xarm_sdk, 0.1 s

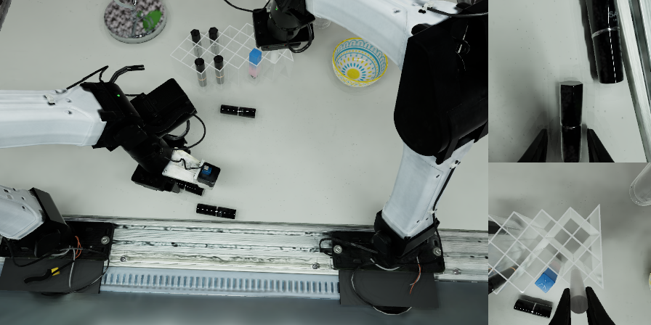R 382 -90 116, 37 6 -93, 17 -98 0, 16. L 121 91 21, -8 -25 -96, -95 32 0, 40. Camera -118 -41 699, 38 1 -92, 4 -100 1
right.set_servo_cartesian([381.6, -90.4, 115.8, 179.7, -22.1, 10.2])
right.set_gripper_position(149)
left.set_servo_cartesian([120.6, 90.7, 20.7, -179.9, -15.4, -108.5])
left.set_gripper_position(367)

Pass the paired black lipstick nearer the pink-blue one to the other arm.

right.set_servo_cartesian([381.8, -90.3, 115.7, 179.7, -22.1, 10.2])
right.set_gripper_position(5)
left.set_servo_cartesian([117.3, 94.2, 14.9, -179.9, -14.4, -109.2])
left.set_gripper_position(372)
